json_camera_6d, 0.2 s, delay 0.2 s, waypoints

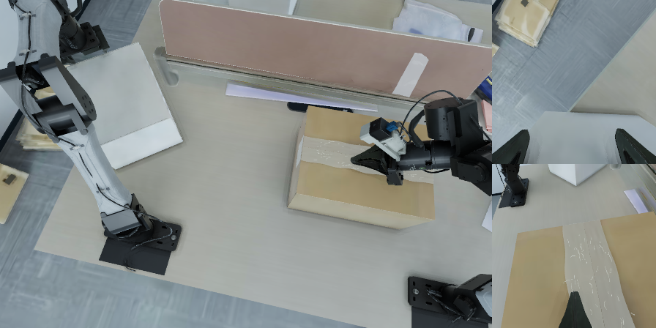R 250 -8 611, -76 7 65, 30 -85 44, 0. L -460 -319 788, -17 6 98, 88 -44 18, 89. Camera 749, 0 -36 -93
{"right": {"position": [0.250, -0.008, 0.611], "rotation": [-0.581, -0.526, -0.622, 0.300, -0.848, 0.437], "gripper": 0.000}, "left": {"position": [-0.460, -0.319, 0.788], "rotation": [-0.442, -0.897, -0.017, 0.881, -0.438, 0.178], "gripper": 0.089}}

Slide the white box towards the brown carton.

{"right": {"position": [0.250, -0.008, 0.611], "rotation": [-0.577, -0.533, -0.620, 0.300, -0.843, 0.446], "gripper": 0.000}, "left": {"position": [-0.454, -0.298, 0.791], "rotation": [-0.468, -0.883, 0.037, 0.873, -0.455, 0.173], "gripper": 0.089}}
